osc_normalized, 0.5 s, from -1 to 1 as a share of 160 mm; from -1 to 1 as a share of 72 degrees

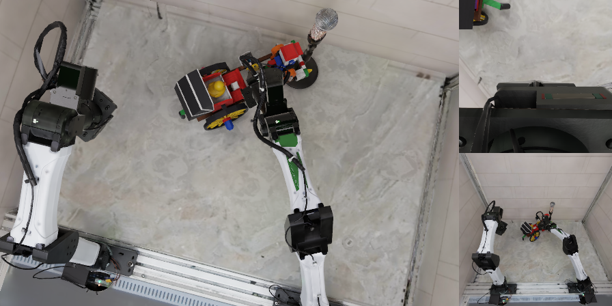R 598 13 111, 63 45 -64, -65 75 -12, 0. L 367 316 286, 29 5 -96, -85 47 -23, 0. Camera 236 -15 1139, 13 3 -99, 24 -97 0

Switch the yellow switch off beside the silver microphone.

[-0.104, -0.072, 0.269, -0.002, 0.006, 0.002, 1.00, 0.000, 0.000, 0.000, 0.000, 0.000, 0.000, 1.00]
